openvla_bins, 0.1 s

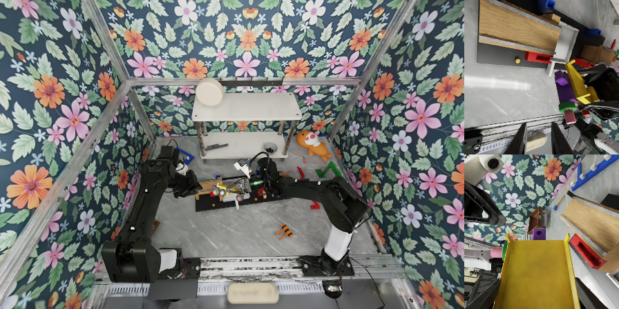R -6 149 828, -96 24 12, 14 8 99, 68. L -139 141 765, 48 40 78, 78 -59 -18, 26. Camera 908, 0 -63 -78

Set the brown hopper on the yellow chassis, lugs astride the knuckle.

121 124 130 141 126 124 139 121 128 129 136 126 138 72
